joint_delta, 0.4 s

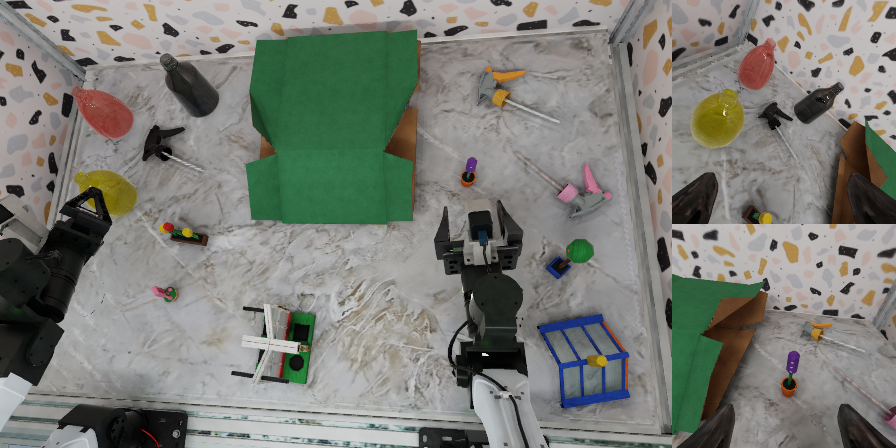R joints 1 77 15 49 -3 -5, 364 -289 130, 98 6 -21, 8 -99 8, 75. L joints -2 60 38 -3 -12 -41, 353 325 206, 89 17 -42, 39 -76 52, 89. Camera 146 -210 844, 27 18 -95, 4 -98 -17

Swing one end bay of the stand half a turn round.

R590399560284469484483 L517420425546627607489
